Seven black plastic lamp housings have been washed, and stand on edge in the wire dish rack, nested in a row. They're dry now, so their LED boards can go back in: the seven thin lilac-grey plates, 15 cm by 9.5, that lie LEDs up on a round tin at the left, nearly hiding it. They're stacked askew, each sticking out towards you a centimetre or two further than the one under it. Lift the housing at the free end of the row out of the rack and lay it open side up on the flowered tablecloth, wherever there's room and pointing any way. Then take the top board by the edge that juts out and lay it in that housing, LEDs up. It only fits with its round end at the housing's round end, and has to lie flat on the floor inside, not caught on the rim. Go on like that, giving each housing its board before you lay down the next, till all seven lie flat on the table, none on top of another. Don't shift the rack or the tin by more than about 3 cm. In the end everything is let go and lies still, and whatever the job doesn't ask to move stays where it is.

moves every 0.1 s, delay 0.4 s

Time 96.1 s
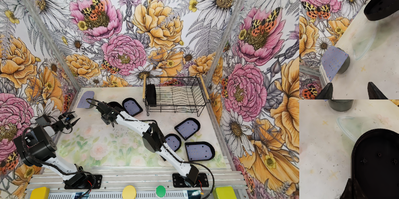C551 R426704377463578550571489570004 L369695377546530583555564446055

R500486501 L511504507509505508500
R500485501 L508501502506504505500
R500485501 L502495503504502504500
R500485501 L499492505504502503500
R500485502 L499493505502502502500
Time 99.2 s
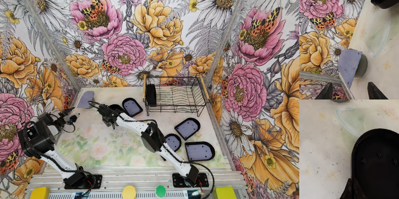C551 R426707376464579549572490569004 L367695385545521587536585461055

R498496497501498505497 L504502508507503506500
R498500497501498506497 L505505514513503511500
R497497497501498508497 L507507519517504516500
R494495501503499509497 L506504522520504519500
R494496502503499509497 L504501523522502521500
R494502504503500507497 L500495521521501520500
R496508503502500505497 L498492518519499518500
R497503503502500504497 L497491515516498515500
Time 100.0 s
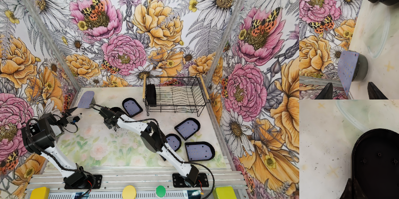C551 R427714374462581546570493571004 L370700390548517586526591468055

R498501503502500503497 L497493513514497513500
R500498503 L498495512512497512500
R501495504502501500497 L498497511510497510500
R501496504 L497496509508497508500
R501496503 L496496506506497505500
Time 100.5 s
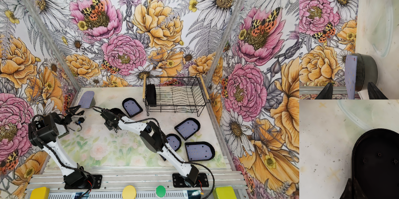C551 R426716374459578547570495571004 L371701396549509587507599486055

R501496504 L495498504503497503500
R502496504 L495501503500497501500
R502496504 L495501503
R502496504 L496502503
R501496504 L496502503
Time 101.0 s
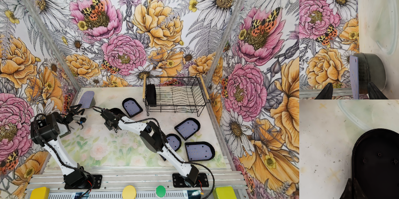C551 R426716374459578547570495571004 L372700398548506587500600493055

R502496504 L496501503
R501496504 L496501502
R501496504 L496501502
R501496503 L496501502
R501496503 L496501502
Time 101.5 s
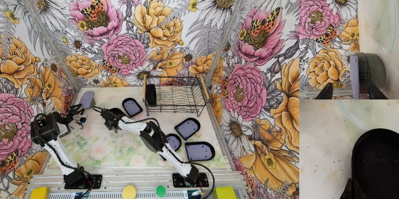C551 R426716374459578547571494571004 L371700398548507587499600493055

R501496503 L497501502
R501496503 L497501502
R501496503 L498501502
R501496503 L498501501
R500496502
R500496502
R499496501
R499496501
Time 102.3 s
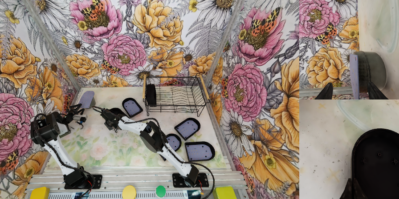C551 R426716374460578548571494570004 L371700398547507588499600493055

R499496500
R499496501
R499497501
R499496501
R499496500
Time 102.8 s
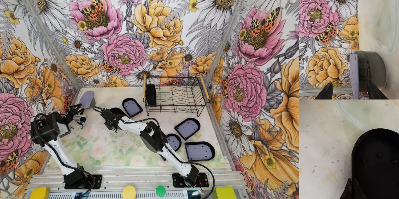C551 R426716375460578548571493570004 L371700398546507588499600493055

R499496500
R499497500500500501519 L500500500500500500460
R499497500500500501519 L500500500500500500460
R499496500500500501514 L500500500500500500463
R498497500 L500500500500500500484
R498497500
R499497499
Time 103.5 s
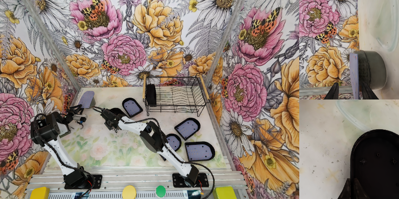C551 R426716375460578548571493570021 L370701398546507588499600492016

R500500499
hold
R506498493498499498500 L501484499504501500498
R513496487496499496500 L502468498507502500498
R513476486497499497500 L501462491507501498498
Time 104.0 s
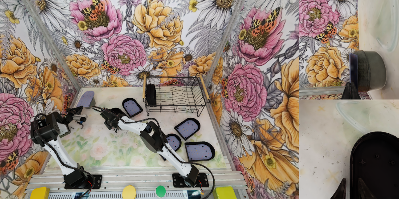C551 R426715375459577549571493570021 L370701398546507588500600492002

R512459487498500499500 L500457485507500497498
R528458487491502502500 L523453482502494493498
R545464487483505504500 L544454482496487489498
R563469484474509510511 L563459484492481488498
R576475486468513514511 L573467489490478489498
R576477488467515521515 L564481487488474490498
R567476488469515526510 L551493485487470491498
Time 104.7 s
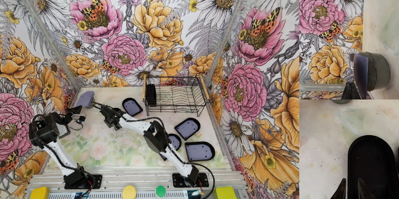C551 R431700372458578547572497569021 L375693394541506591510599489002

R559477487471515530512 L543501482486468493498
R553475490474515533507 L539503479487468495498
R553474496478515535500 L539498478489468497498
R554472502481515536500 L538492477492469499498
R556471509486515536500 L538494473494469503498
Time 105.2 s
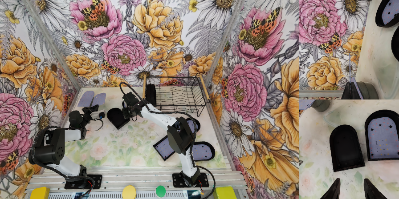C551 R465685373449579534582534545044 L412685388526517595521595477002

R557470514489515536500 L539491471497469506498
R557473519493515534500 L540490467504469509498
R556475523497514533500 L540494465507470512498
R555484530499512530500 L524505475510473511498
R554490537501511527500 L511507487513477508498
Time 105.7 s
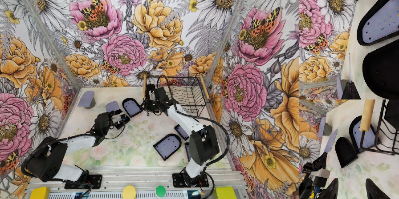C551 R493673379431560541569572511047 L441688377504533594522592467002

R538494542504507522500 L485511501510482504498
R522502546505504518500 L474512509508487500498
R502518544503501512500 L478500509507492496498
R489524543502499508500 L483496506506494496498
R483519535503498504500 L491493503505496497498
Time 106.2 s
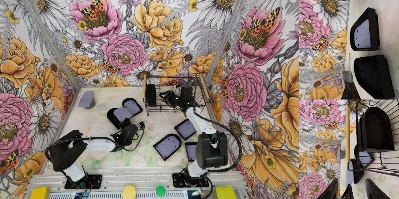C551 R521662394430534562542591498047 L458696367480528594509596474002

R479516528504497502500 L494493501505497497498
R482511516503497501500 L493494500504497498498
R488508509502497501500 L493495500503497498498
R494508505 L492496500503497499498
R495508503 L492496500503497499498
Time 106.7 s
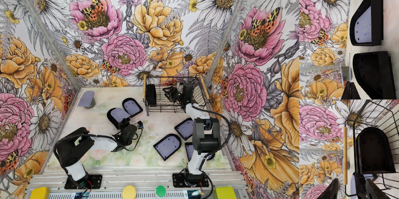C551 R521670410429527565534594497047 L454697370476525594512597477002

R495510503 L492496500503497499498
R495511502 L492496500503497499498
R495511502 L492497499503497499498
R495512502 L493497500502497499498
R495512502 L494496500502497499498
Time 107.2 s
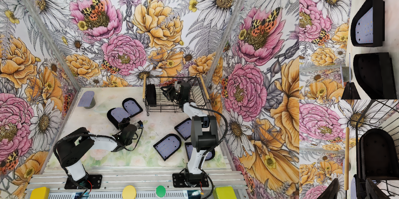C551 R519670411429526566534594500047 L455697370477525594513597478002

R495512502 L494497500502498499498
R495512502 L494497500502498499498
R495512502 L494497500
R495511502 L495497500
R496508500 L495496501
R496502499 L495496501
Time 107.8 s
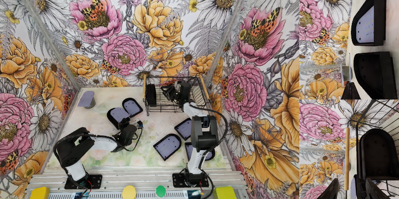C551 R519670411429525566534594500047 L454697370476524594513597479002

R496498498 L495497501
R496498498 L496497500
R496499498 L496497500
R496499498 L496497500
R496499498 L496497500
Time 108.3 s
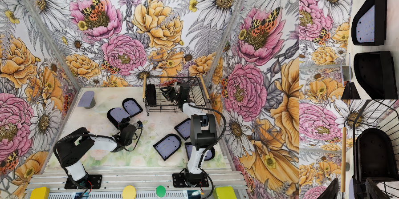C551 R519673412429526565534594499047 L454697370476524594514597479002

R496499498 L496497500
R496499498 L496497500
R497499498 L496497500
R498500498 L497497500
L498497500
L499497500
L499497500
L499498500
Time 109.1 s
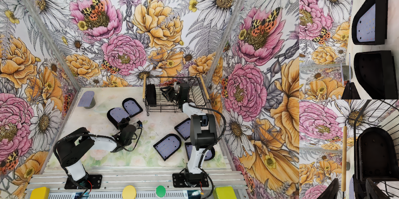C551 R518673412428526564533594499047 L453697370475523594514597480002

L500498500
L500498500
L500497500
L500497500
L500497500
L500498500
L500498500
R498506507500502500500 L496505500502497499498
R495511514500503499500 L491512499503495498498
R488520525500503499500 L490522502502496498498
R484525534500503500500 L491529504
R480525538501504500500 L492526507
R478522538502504500500 L494520509501500497498
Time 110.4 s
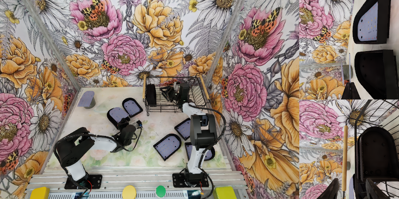C551 R517674413427525564533594500047 L452697370473521594515597482002

R480513532503504500500 L497514509502501497498
R483504527503504500500 L499513510501503497498
R487499520503504500500 L501511506500503498498
R488497517502505500500 L502508504499503499498
R494499512502504500500 L503505502
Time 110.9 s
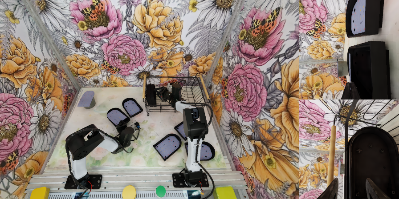C551 R507687424427527563534594498047 L447707371469521593515597483002

R499500509501504500500 L502506501
R502501506500503500500 L502506500
R503500504500501501500 L502506500
R503500504 L502506501
R503500504 L502506501
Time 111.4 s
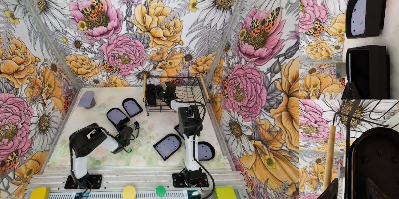C551 R501687428427526564533594500047 L447708373470520593517597484002

R503499504 L502506501
R503499504 L502506501
R503499504 L502506501
R503499504 L502506500
R503499504 L502505500
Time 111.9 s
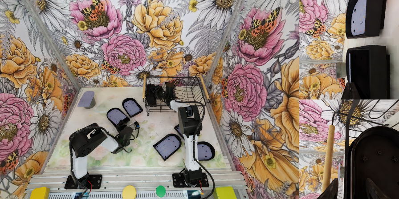C551 R501687428427526563533594500047 L447708373470520593517597484002

R503499504 L502503500
R503499504 L502501500
R503499504
R503499503
R502499502
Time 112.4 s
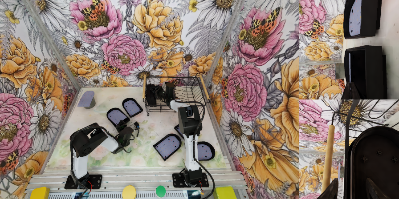C551 R501687428427525564533594500047 L447709373471522593516597482002

R502499501
hold
R501499501500501500460 L501500500500500500514
R501499501500501500460 L501500500500500500507
R501499501500501500473 L501500500501500500505
R502499501500501499495
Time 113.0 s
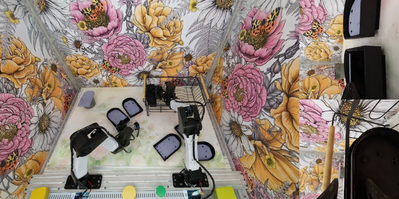C551 R500687429427525564533595500047 L447710373471522593516597482002

R502499501
R502499501
R502499501
R513492499502501499497 L506493500500500497500
R524484498503501499497 L511487501500501493500
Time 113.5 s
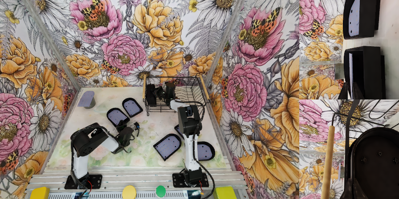C551 R500687429427525564532595500004 L447710373471521593516597483009

R533475499503505498497 L512486500498501491500
R538467499503508497497 L512484500497500489500
R529435496505517495497 L512483498496500488500
R517406493507525494497 L511485496495500489500
R514394485506533492497 L512483490496499489500
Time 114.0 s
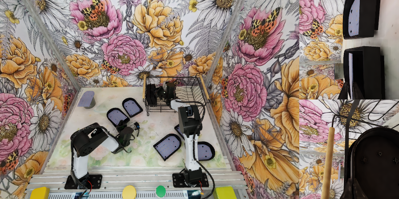C551 R505687430428525565533595499004 L447710373471523593518597482009

R512395478503538491497 L514479485498498490500
R516417467497540490497 L494479487495498485500
R525443458490543488497 L469480490491497482500
R531476445482542484497 L439484500486499477527
R533496435477540479497 L422494507482501475527
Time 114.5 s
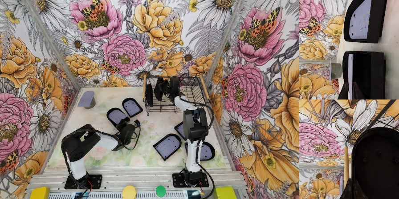C551 R511661429451527583539592494004 L451705371474530592530593478009

R532513424473536474497 L422503509483506474531
R532520416471532470497 L433507507485511473518
R530534413469526467497 L442503506491516474512
R529544413468521464497 L448495507497519475500
R526555418466516464497 L448485510504521478500
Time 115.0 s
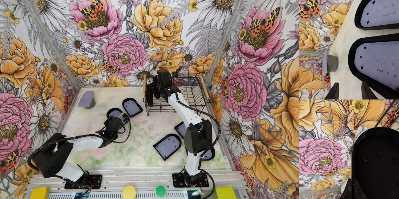C551 R512647412494546589547580462004 L425696374477545586557578475043

R523562424465513463497 L448477513510523481500
R516574437464510465497 L447471515517527487500
R512580445463507467497 L445465518524529493500
R510574463469505471497 L458466520528530504500
R508564476476503476497 L473467521529530513500
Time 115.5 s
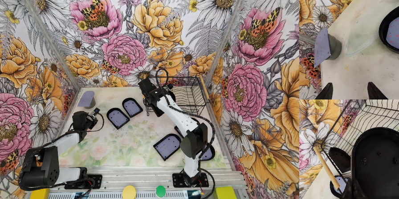C551 R511662384528571565559541431004 L389698376493555583578555470054

R506549490484501481497 L492471522527528519500
R504538497490498485497 L499473521525523521500
R508533494493498488497 L503479520522517523500
R512532489494498490497 L504485521519513523500
R515522486494499490497 L506488520516510522500
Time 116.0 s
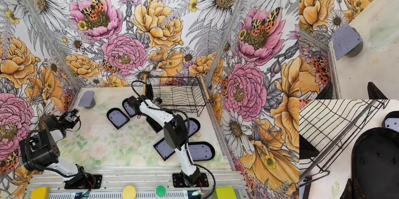C551 R508695375551578537562498421004 L366697381513536592572560466054

R515513486494499489497 L509489519515508520500
R509501490495499493497 L509486514512507514500
R506496490495499495497 L506485510509505509500
R507495489495499495497 L503489506504503505500
R508496489495499494497 L503494504501503501500
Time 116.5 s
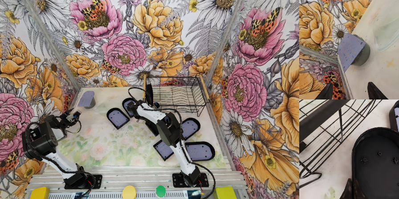C551 R507706376552578536562495421004 L365698387519524595552580470054

R511497488495499492497 L503496504
R512497487495499492497 L503496504
R512497488495499492497 L504495504
R512497488495499492497 L504496503
R512497487494499491497 L504496504
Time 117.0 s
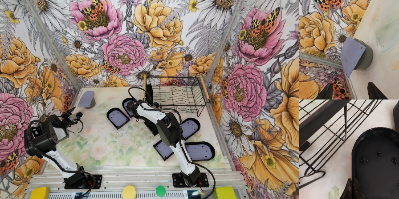C551 R505706376550579536561497421004 L367697388520521596546584472054

R512497487494499491497 L503496503
R513497487494499491497 L504496504
R514498486494499491497 L504496503
R514499485494499490497 L504496504
R514499485494499490497 L503496503
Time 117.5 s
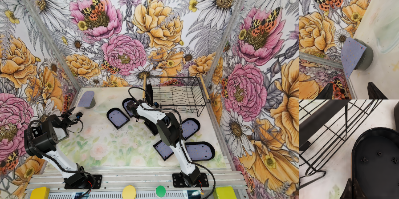C551 R505705377549579537561498421004 L367697388520521596546584472054

R514499485494499490497 L504496503
R514499486494499490497 L504496503
R515498486494499490497 L504496504
R515498486494499490497 L504496504
R515499486494499491497 L504496503
R515499487494499491497 L503496503
R521505479493499487497 L504495508503503504500
R527510471492500484497 L505493512506504508500
R529521469492499483497 L506495520510505515500
R526523474494499484497 L507495525513506520500
R520517484497499487497 L508495528515506523500
R516512491499500490497 L507493528516505525500
R515506493499499490497 L505490525515504523500
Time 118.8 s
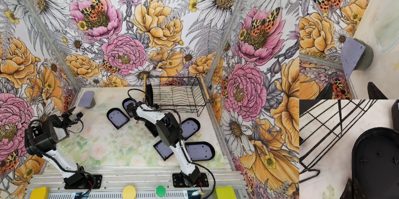C551 R507711372553578532562490422004 L367698390520520596541587473055

R516504492498499490497 L503488521514503520500
R510499498499499493497 L502488517512502517500
R503496504501499497497 L502490515511501515500
R504496502500499496497 L504491514509501513500
R507496500499499495497 L504492513508501512500
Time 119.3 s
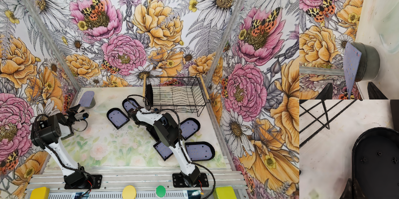C551 R508716370555577532562489422004 L369701399523512597517597484055

R511497496498500493497 L503491510506501508500
R513498494497500492497 L501491508505501505500
R513497493497499492497 L500496503502500502500
R513497494497499492497 L500501501500500500500
R513497493497499492497
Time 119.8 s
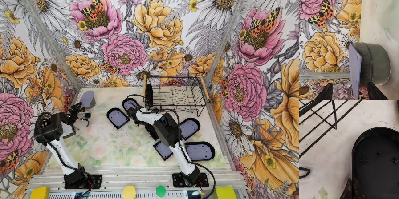C551 R506716372552578535562495422004 L370701402522508597502600492055

R513496493496500492497 L502502501
R514497493496500492497 L503502501
R514496493496499492497 L503501501
R515497492496499492497 L503501501
R515497492496499492497 L503500501
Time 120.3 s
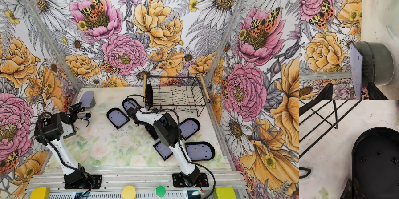C551 R506717373551578535562495422004 L370701403521507597501600493055

R515497492496500492497 L503500501
R515497491496500492497 L503500501
R515497491496500491497 L503501501
R515497491496499491497 L503500501
R515497491496499491497 L502500501
R515497491496499491497 L502500501
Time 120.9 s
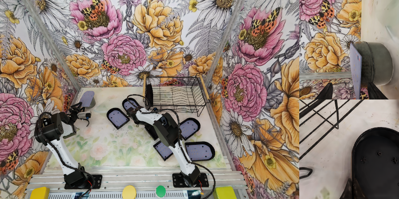C551 R505716373551578536562495422004 L370701403521507597501600493055

R515497491496500491497 L502500501
R515497491496500491519 L503500501500501500460
R515497491496500492519 L503500501500501500460
R514497492496499492514 L502500501500501500463
R514497492496499492500 L502500501500500500484
R514497492496500492500
R513497492496500492500
R513497493496500493500
R513497493497500493500
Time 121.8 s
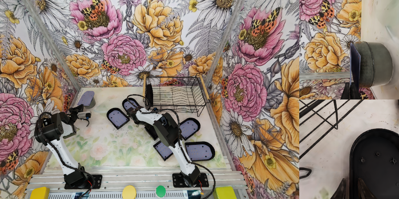C551 R506716373552578536562495422021 L370701403521507597501600493002

R510487489497500493500 L501487500502501499498
R507477485497501494500 L501474499505501499498
R505463484497501494500 L500465493506501498498
R502452485498500494500 L500457488507502498498
R508451484494501504500 L520456479504506497498
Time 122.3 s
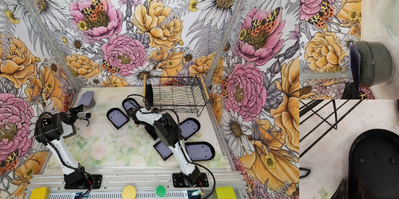C551 R506716372552578535562494422021 L369701403521507598501600493002

R515453481490501512500 L538461473501510495498
R518457483489499524511 L559472465497515495498
R518460487490497532511 L573482462494518496498
R513468493494493537513 L581489460492520496498
R502474501498490540508 L580493459491520497498
